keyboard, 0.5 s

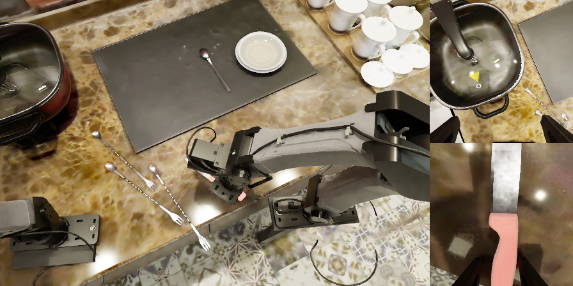R 37 698 185, -7 100 4, 55 1 83, 44. L -441 398 347, -5 89 45, 100 2 7, 92. Camera 713, 0 91 40, 100 0 0

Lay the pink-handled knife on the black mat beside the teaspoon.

R> s1 x44
